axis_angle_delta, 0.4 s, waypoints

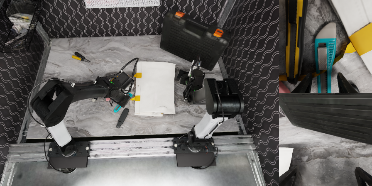R 393 -329 66, 90 -10 -43, -18 -97 -16, 95. L 250 45 23, 20 -17 -97, -61 -79 1, 45. Camera -163 -41 885, 47 -1 -88, -3 -100 -1

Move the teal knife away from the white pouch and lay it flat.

right position: 0.0 0.0 0.0
left position: -0.4 0.5 -0.6; rotation: 0.87 0.37 0.32 1.0; gripper: 4.5
